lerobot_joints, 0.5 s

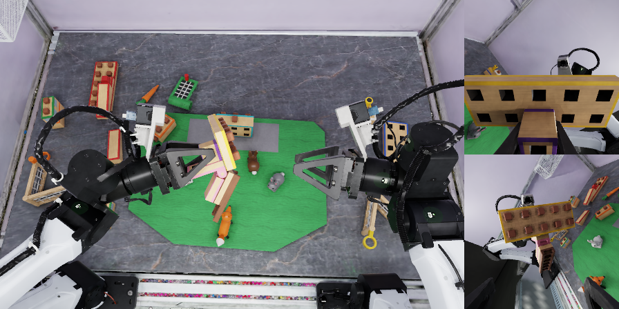R joints 4 52 46 -16 -75 35, 208 -127 312, 18 98 -9, 51 -17 -84, 91. L joints -32 59 32 32 37 -54, 231 33 298, 34 -94 7, -60 -16 78, 31. Camera -1 -28 863, 38 3 -93, 3 -100 -2
{"right_j1.pos": 3.7, "right_j2.pos": 52.2, "right_j3.pos": 46.1, "right_j4.pos": -16.5, "right_j5.pos": -75.0, "right_j6.pos": 35.4, "right_grip.pos": 99, "left_j1.pos": -32.5, "left_j2.pos": 59.5, "left_j3.pos": 31.6, "left_j4.pos": 32.4, "left_j5.pos": 37.1, "left_j6.pos": -53.7, "left_grip.pos": 34}

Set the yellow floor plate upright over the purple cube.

{"right_j1.pos": 12.4, "right_j2.pos": 53.0, "right_j3.pos": 43.3, "right_j4.pos": -2.8, "right_j5.pos": -65.2, "right_j6.pos": 45.1, "right_grip.pos": 100, "left_j1.pos": -35.9, "left_j2.pos": 80.2, "left_j3.pos": 29.4, "left_j4.pos": 70.7, "left_j5.pos": 45.0, "left_j6.pos": -74.8, "left_grip.pos": 0}
